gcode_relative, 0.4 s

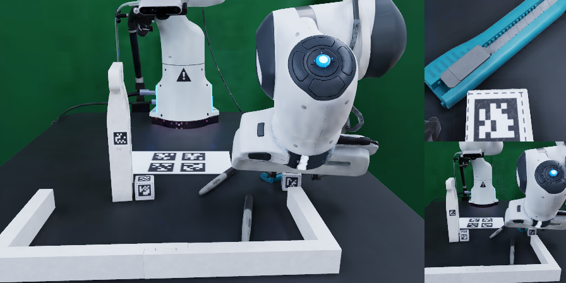R 461 168 35, -70 16 -70, 22 98 0, 58. Camera 1059 -27 279, -95 9 -30, 10 100 1

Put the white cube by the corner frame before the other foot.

G91 G1 X-2.4 Y0.9 Z-2.7 A-0.2 B0.1 C0.3 S58.1
